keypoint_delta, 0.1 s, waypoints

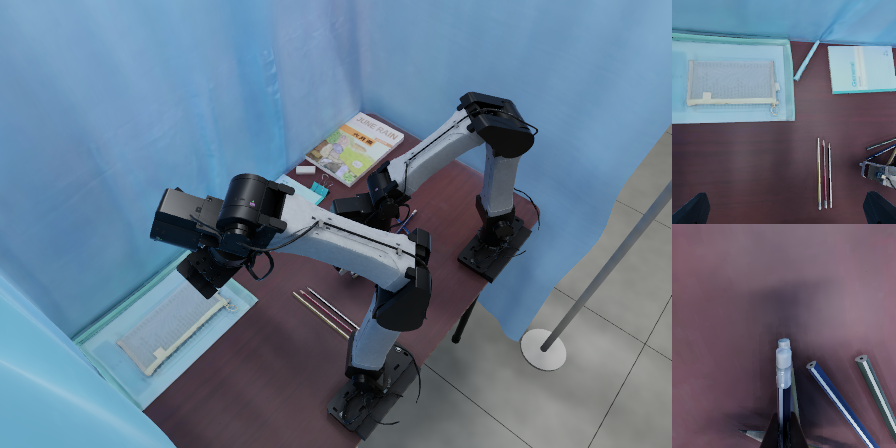R 68 980 627, -7 100 -6, -56 1 83, 6. L -190 668 443, -30 85 43, 66 -14 74, 95. Camera 1005, -1 80 60, 100 1 0

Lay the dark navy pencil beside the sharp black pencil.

R499455501491500504498500494 L500500501503502500497500494
